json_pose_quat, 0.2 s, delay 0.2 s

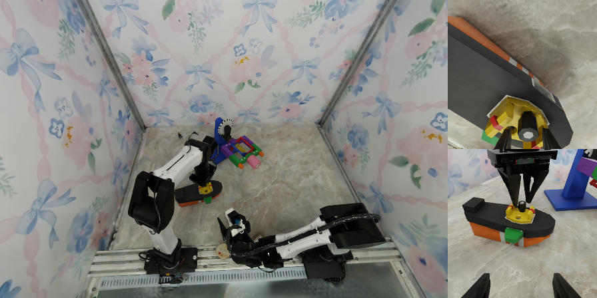R 118 88 128, 85 46 -26, 48 -88 0, 55. L 279 178 113, 0 0 -100, 82 -58 0, 27. Camera -123 113 859, 62 -3 -78, -5 -100 1
{"right": {"position": [0.118, 0.088, 0.128], "rotation": [0.150, -0.767, -0.198, -0.592], "gripper": 0.055}, "left": {"position": [0.279, 0.178, 0.113], "rotation": [0.001, 0.888, 0.460, -0.002], "gripper": 0.027}}

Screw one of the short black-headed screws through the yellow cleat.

{"right": {"gripper": 0.056}, "left": {"position": [0.280, 0.177, 0.108], "rotation": [0.006, 0.888, 0.460, -0.008]}}
